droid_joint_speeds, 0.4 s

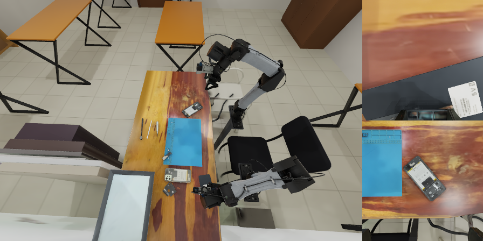R joints -13 78 97 -85 -5 -12, 273 -277 307, 43 -1 -90, -1 -100 0, 92. L joints 20 87 39 -33 5 26, 241 305 13, 17 -2 -98, -11 -99 0, 38. Camera 399 325 881, 2 -50 -87, -100 -5 0

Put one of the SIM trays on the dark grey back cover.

[0.00, 0.00, 0.00, 0.00, 0.00, 0.00, 0.00, -0.01, -0.02, 0.00, 0.00, -0.01, -0.01, 0.48]
